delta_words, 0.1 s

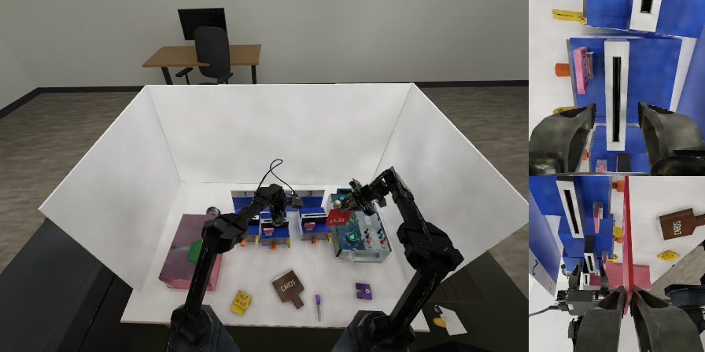R 285 732 515, -64 77 -8, 13 0 -99, 3. L 28 879 566, 1 100 1, -7 -1 100, 45. Camera 1010, -2 72 69, 100 3 0

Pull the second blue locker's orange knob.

R right 0 tipaway 0 close 3 L right 2 down 9 tipaway 0 open 1
